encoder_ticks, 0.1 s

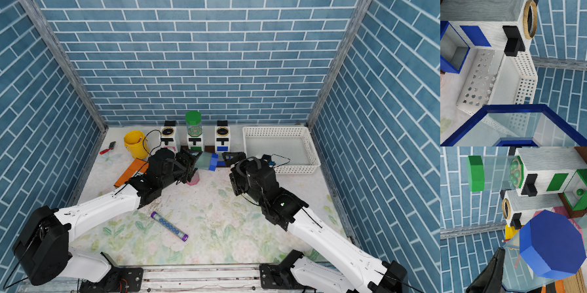R joints 39 57 49 -13 8 90, 288 -97 273, 80 48 -36, -28 -22 -93, 92. L joints -39 84 54 9 0 -88, 357 17 215, 73 -58 -37, 27 -26 93, 65. Camera -120 -62 867, 64 -1 -77, -1 -100 0
2490,2694,2601,1904,2134,3070,92,1603,3004,2658,2145,2044,1044,65

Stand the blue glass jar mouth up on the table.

2446,2675,2578,1869,2114,2918,92,1582,3045,2661,2163,2040,1206,41
